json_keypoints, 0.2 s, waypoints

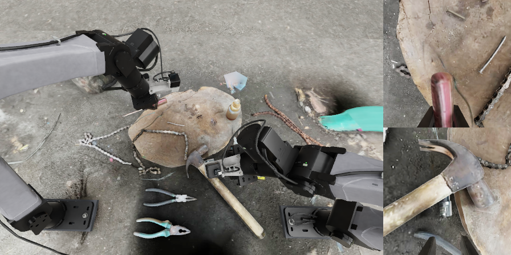R 154 -103 292, 20 50 -84, 93 17 33, 28. L 335 125 313, 8 -18 -98, -94 -34 -1, 20. Camera 37 -12 808, 40 1 -92, 3 -100 0
{"right": {"points": [129.7, -163.4, 392.6, 131.4, -107.2, 283.8, 176.1, -98.9, 299.5]}, "left": {"points": [326.0, 146.6, 430.8, 316.7, 118.1, 312.9, 354.2, 131.7, 313.5]}}

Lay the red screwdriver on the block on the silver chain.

{"right": {"points": [133.3, -163.5, 396.9, 138.7, -100.8, 291.9, 182.8, -93.3, 309.8]}, "left": {"points": [331.2, 137.7, 419.8, 336.5, 109.4, 302.8, 355.0, 116.9, 303.6]}}
